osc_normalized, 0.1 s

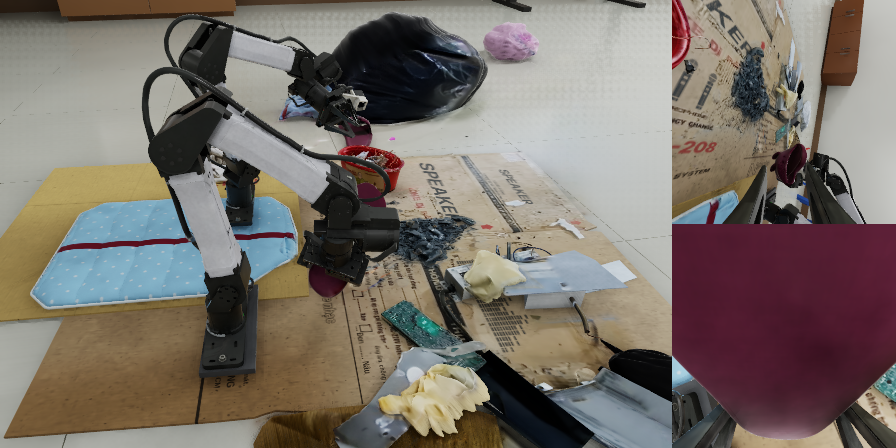R 204 -151 87, 0 51 -86, 91 -36 -21, 78. L 293 232 226, 63 -65 -42, 24 -34 91, 33. Camera 132 -910 687, 9 84 -54, 99 -10 0

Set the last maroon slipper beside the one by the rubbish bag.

[0.027, 0.080, 0.029, 0.058, 0.075, -0.067, 0.19, 0.000, 0.000, 0.000, 0.000, 0.000, 0.000, 0.27]
